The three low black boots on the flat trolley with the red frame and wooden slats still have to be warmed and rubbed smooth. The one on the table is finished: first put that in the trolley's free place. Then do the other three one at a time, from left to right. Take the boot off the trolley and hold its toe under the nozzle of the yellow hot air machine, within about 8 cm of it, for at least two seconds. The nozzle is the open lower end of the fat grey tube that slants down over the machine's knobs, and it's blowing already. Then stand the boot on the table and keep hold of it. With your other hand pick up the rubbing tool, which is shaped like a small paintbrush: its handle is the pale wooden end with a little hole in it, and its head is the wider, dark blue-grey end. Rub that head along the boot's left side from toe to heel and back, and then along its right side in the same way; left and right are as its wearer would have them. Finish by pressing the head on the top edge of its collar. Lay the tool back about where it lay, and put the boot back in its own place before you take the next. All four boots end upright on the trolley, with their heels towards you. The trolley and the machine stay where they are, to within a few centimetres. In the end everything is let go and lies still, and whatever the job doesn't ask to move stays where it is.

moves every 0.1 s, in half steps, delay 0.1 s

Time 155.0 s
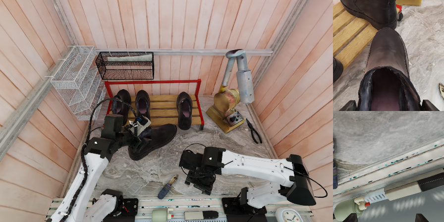C551 R533690292490598483590501457060 L478659343561561550563501422068

R524502495505490497500 L479392598534406488490
R517504496503492497500 L487382606538406487490
R515504497503492497500 L494374612543404484490
R513504497503492497500 L504378612543404484490
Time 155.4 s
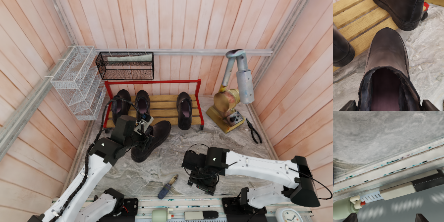C551 R535689292491598483591502459060 L480658346541566562583501444068

R513504497503492497500 L507386609543404484490
R511504497502494499500 L514392604545404484490
R509502498 L517400599545404486490
R504500499 L522410590544410488490
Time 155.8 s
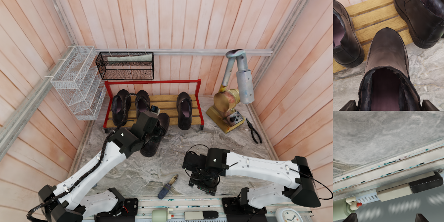C551 R536689291492598484593501462060 L488656354521567572595504469068

L526418580544416490490
L525426568545426492490
L525430559547434493490
L523432551547446495490
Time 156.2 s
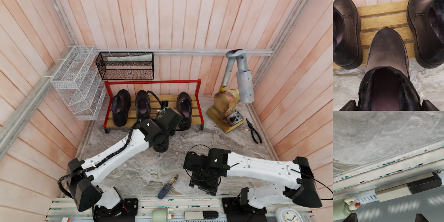C551 R537689291492598485593501463060 L498656360503566575600504492068

L522432546547454495490
L504428542546462497490
L488424540546466499490
L478420540545468501490
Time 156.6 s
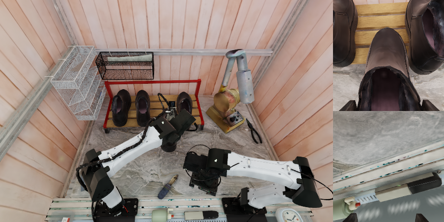C551 R537689291492598485593501463060 L505658361499565576600502500068

L476418541545468501490
L476420539545470503490
L478420540545472503490
L477426538542472504490
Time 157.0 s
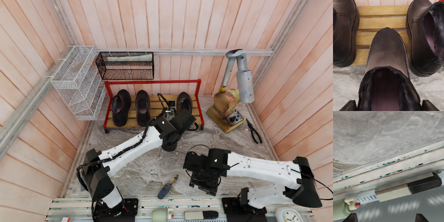C551 R537689291492598485593501463060 L505657362497564577600501502068

L475438535538474505490
L473450528534476506490
L468462523527478509490
L467470517522480511490
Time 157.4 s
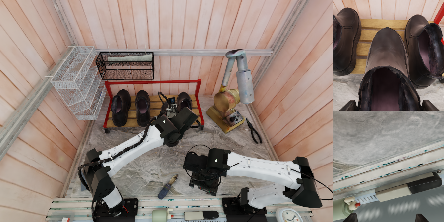C551 R537689291492598485593501463060 L506651364496557582600497506068

L468478513518484512490
L471484508514486512490
L476488507510490509490
L481492504506492508490
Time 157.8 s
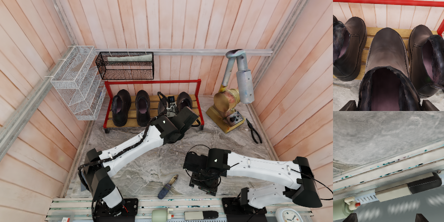C551 R537689291492598485593501463060 L505649366491551585599498511068

L485496501504494507490
L490500500501496506490
L492504498
L497506497
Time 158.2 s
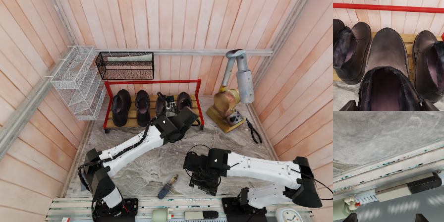C551 R537689291492598485593501463060 L503647367488548587599500514068

L499506498
L499506498
L499504498
hold
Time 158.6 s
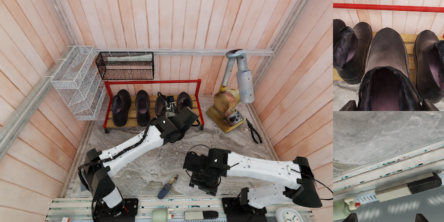C551 R537689291492598485593501463060 L502648366487549586599501514068

hold
hold
hold
L502496500
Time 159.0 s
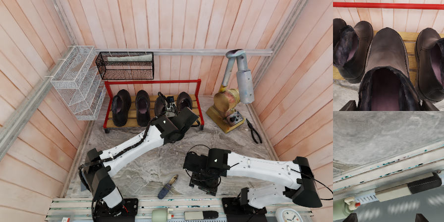C551 R537689291492598485593501463060 L502648366486549586599503514068

L502496500
L515492524501508494490
L526488547502516492490
L530496573502518492490
L526502590502516490490
L522502569502514490490
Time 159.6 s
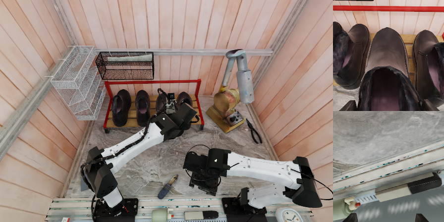C551 R537689291492598485593502463060 L503649372489549586599503512068

L522504569502518490490
L523502574502522490490
L524494561503520488490
L520496573506518491490
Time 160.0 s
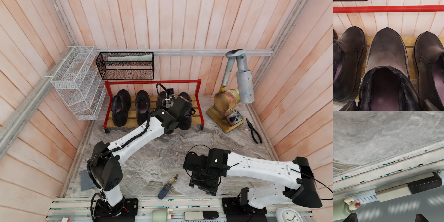C551 R537689291492598485593502463060 L503653383491551585600504508068

L519496576508520492490
L521490565511518490490
L516500570513512491490
L516508570513508491490
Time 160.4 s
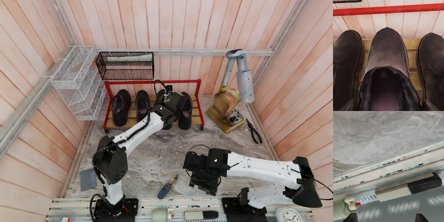C551 R537689291492598485593502463060 L501657392492552585600507506068

L519500558513508489490
L517516549508498483490
L517522541505490479490
L523514534506490477490
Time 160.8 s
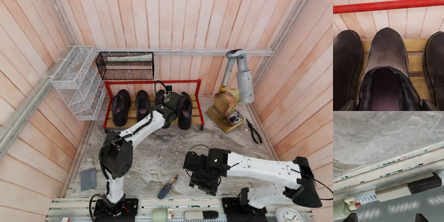C551 R537689291492598485593502463060 L501664398489553584599509507068

L523506532508492477490
L514500526509494481490
L510494527510498484490
L508500527509500488490
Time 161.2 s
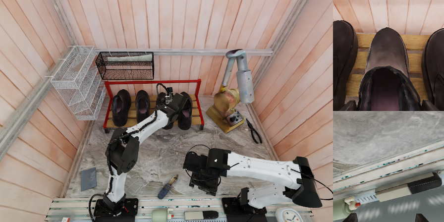C551 R537689291492598485593502463060 L503670401487555582599505512068

L506510526507500489490
L506520520502502492490
L505530514497504495490
L504530509495504495490
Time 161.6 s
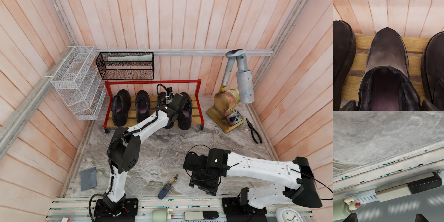C551 R537689291492598485593502463060 L503671403487554583599503513068

L502530509493504496490
L502530507493506496525
L502530507493506496525
L502530507493506496522
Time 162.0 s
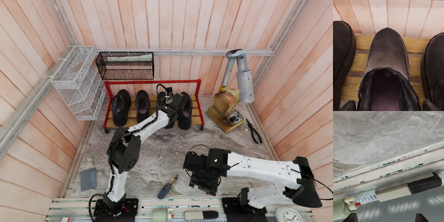C551 R537689291492598485593502463060 L503671403487553584599502514080

L504536501490508500500
L505542497487508501500
L505544495485508501500
L501526486485506504500
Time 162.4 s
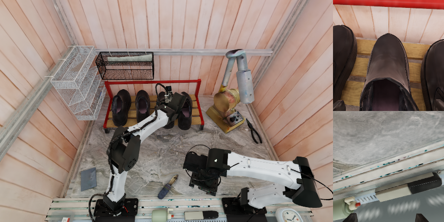C551 R537689291492598485593502463060 L502670405487552585599501515091

L494506474484504506500
L492474457490498508500
L493444445495496505500
L496422429
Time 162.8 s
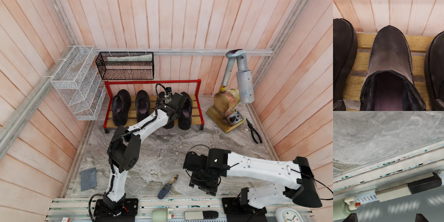C551 R537689291492598485593502463060 L501673403486556581599505514091

L504402415504498499500
L519404422507502496500
L530420435505504495500
L550452456499508498500
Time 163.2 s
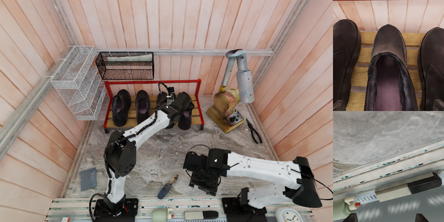C551 R537689291492598485593502463060 L505663394488556582599505512091

L564476466492512500500
L562496474491512502500
L567516477489514503500
L567524477487514503500
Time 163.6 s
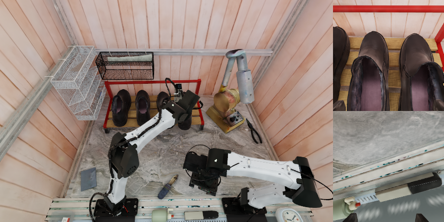C551 R537689291492598485593502463060 L515656391494555583600502506091

L568514481490514500500
L559506487494512499500
L547506495495510497500
L537506499497508497500
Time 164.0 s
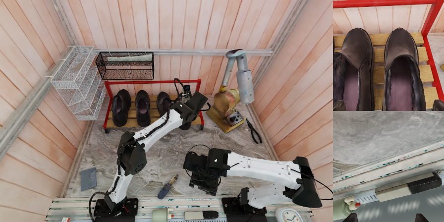C551 R537689291492598485593502463060 L525658390499557582600501500091

L531508499497508497500
L524508495496508499500
L517506496496506499500
L514504501
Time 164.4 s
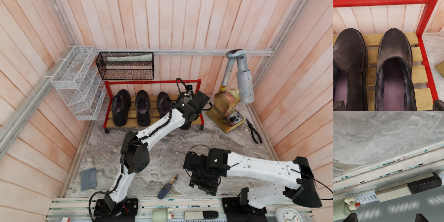C551 R537689291492598485593502463060 L528659392501557582600500498091

L509508504
L509512506498502501500
L508512508
L506508508
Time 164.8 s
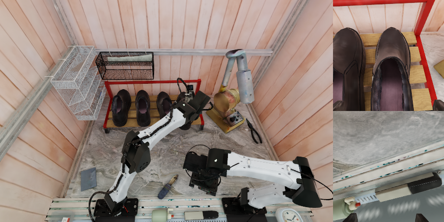C551 R537689291492598485593502463060 L529660392502558582600500498091

L501502502
L502496500
L502494499
L502494499
L502494499
L502496499
L502496499
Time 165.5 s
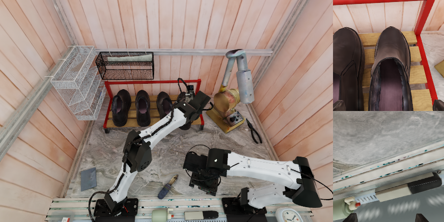C551 R537689291492598485593502463060 L530661393502558581600501497091

hold
hold
hold
L499504498
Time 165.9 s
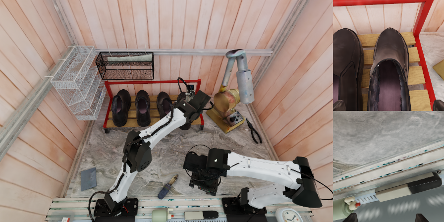C551 R537689291492598485593502463060 L530660393503558582600500497091

L499504498
hold
L499504498
hold
hold
L499504498
L498504500
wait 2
L505508514502502499500
L509516529505502497500
L510532544505500495500
L508546551506498493500
L508546543503500495500
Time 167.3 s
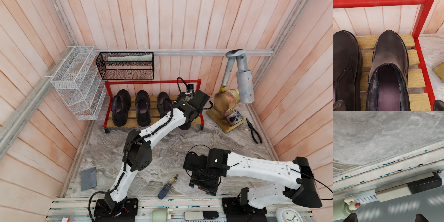C551 R537689291492598485593502463060 L530662396503557582600499497091

L508544527
L509534514503500497500
L508528510
L508518508505500495500
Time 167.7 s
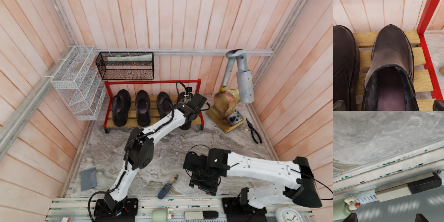C551 R537689291492598485593502463060 L530670399502558581600500497091

L507516506505500497500
L503514503502500499500
L503508503
L502510500502500499500
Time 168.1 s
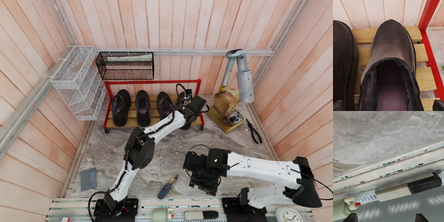C551 R537689291492598485593502463060 L530673399502558581600500497091

L500512498500500500500
L499512496
L497514495
L497514495
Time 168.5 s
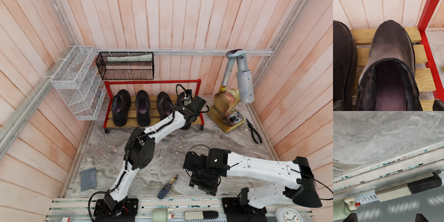C551 R537689291492598485593502463060 L530674400503558582600500497091

L497514495
L497514495
L495514495
L495514495
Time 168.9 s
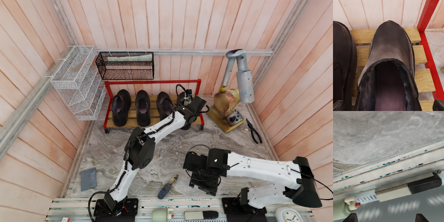C551 R537689291492598484593502463060 L530674400503557582600499497091

L495514495
L495514495
L495514495497500505500
L495514495497500505460
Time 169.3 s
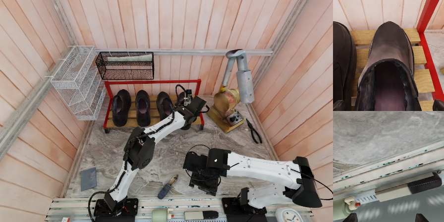C551 R537689291492598484593502463060 L530673400503557582600498497091

L495514495495500505460
L491518494494498507460
L496518493493500504460
L496518493492500506460
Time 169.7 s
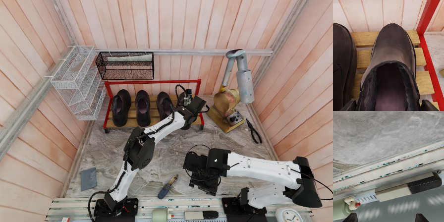C551 R537689291492598484593502463060 L530673400503555583600498497067

L496518493493500504460
L489502479489500510490
L484484465487498513490
L490460467492500508490
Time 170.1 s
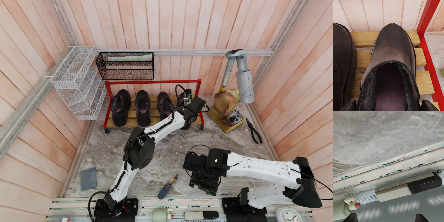C551 R537689291492598484593502463060 L530673400503556583600498498067

L494438472500500502490
L498442481
L499442487506502499490
L500442490508502500490
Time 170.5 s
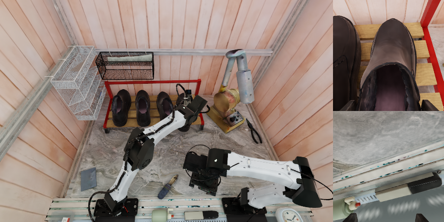C551 R537689291492598484593502463060 L529673397501561580600500499067

L502442492509502498490
L502442492509502498490
L502442492509502498490
L501444494509502498490
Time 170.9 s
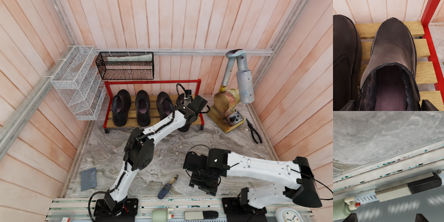C551 R537689291492598484593502463060 L529673396500561579600502498067

L502446500512500495490
L503448505512500493490
L503452511513498489490
L506454516515496487490
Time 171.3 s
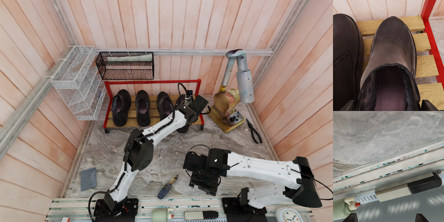C551 R537689291492598484593502463060 L528672394499563577600506496067

L506456518516496485490
L508456518514496485490
L508458516514496485490
L508462516513496487490
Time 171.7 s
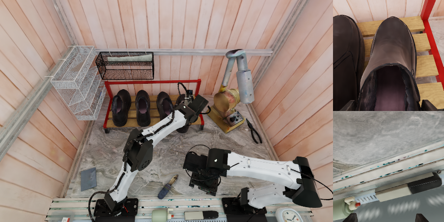C551 R537689291492598484593502463060 L528670394500563578600506496067

L507472514511496488490
L503482511508496492490
L502492509505496495490
L501498504
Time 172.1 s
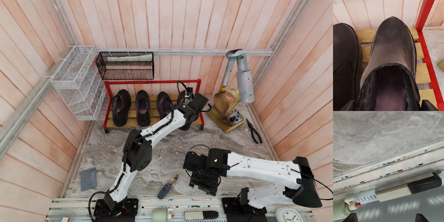C551 R537689291492598484593502463060 L529666395502559581600501496067

hold
hold
L500506500
L500506500
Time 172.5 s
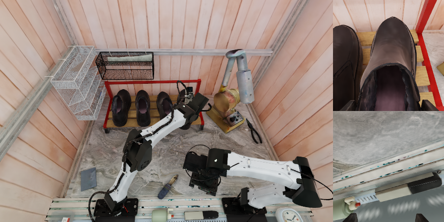C551 R537689291492598484593502463060 L529665395502558582600500498067

L500506500
L500506500
L517498488500510498490
L534490477501518496490
L545488459499526496490
L556488437496534499490
L562494420491544502490
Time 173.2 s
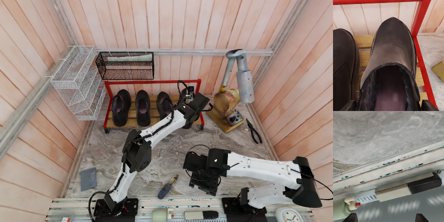C551 R537689291492598484593502463060 L532663394506556583600498494067

L566498413489550503490
L552508430489542503490
L548510429491542504490
L549510425491544504490
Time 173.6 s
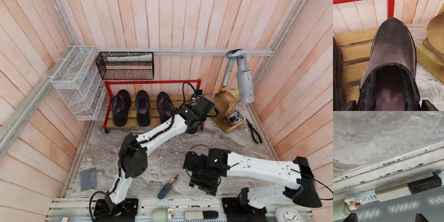C551 R537689291492598484593502463060 L540658383521557580597498476067

L544510428491544504490
L552502420491548502490
L558498413492552500490
L554502420494548501490
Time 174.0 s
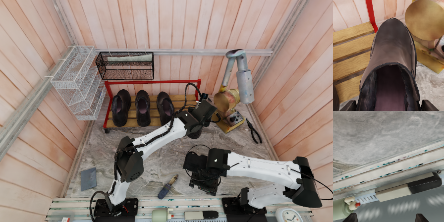C551 R537689291492598484593502463060 L545657373532559574592499461067

L559502418494550499490
L561500416495552497490
L555504427495548497490
L565498435498550493490
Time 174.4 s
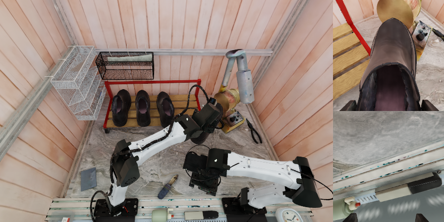C551 R537689291492598484593502463060 L551654363545560566583499444067

L576492442503550488490
L582492458505548487490
L589492470508548485490
L587498490508542485490
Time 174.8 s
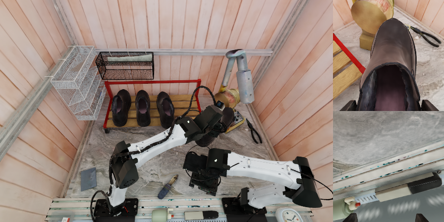C551 R537689291492598484593502463060 L558652357557557559572498431067

L585502506507538487490
L576510508505532489490
L565518514504526493490
L551520518501522494490
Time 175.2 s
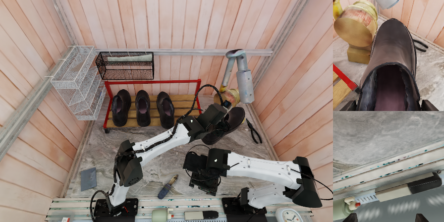C551 R537689291492598484593502463060 L566650357566553554564499423067

L546516523501518494490
L542516520501518494490
L538516513501518494490
L539516509499518494490
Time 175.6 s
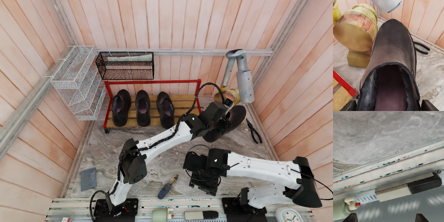C551 R537689291492598484593502463060 L568650361566552554563501422067

L538516511499516494490
L540516514500516492490
L536518513499514494490
L535518508499514494490
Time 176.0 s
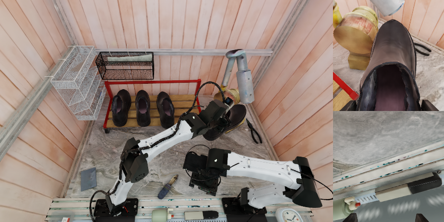C551 R537689291492598484593502463060 L569650362567551554563501422067

L534516506498514493490
L533516502498516493490
L533514502498516493490
L533516502498516493490
